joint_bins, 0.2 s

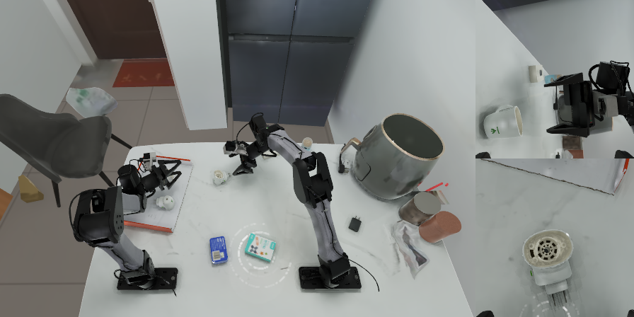R joints 25 135 114 -53 -46 -69, 415 16 97, -12 74 -66, 99 17 1, 87. L joints 10 97 30 54 62 -68, 370 229 143, 60 -79 -13, -5 -20 98, 81. Camera -166 -24 980, 57 2 -82, 0 -100 -3

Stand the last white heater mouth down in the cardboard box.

128 128 128 128 128 128 243 128 130 128 132 129 126 226
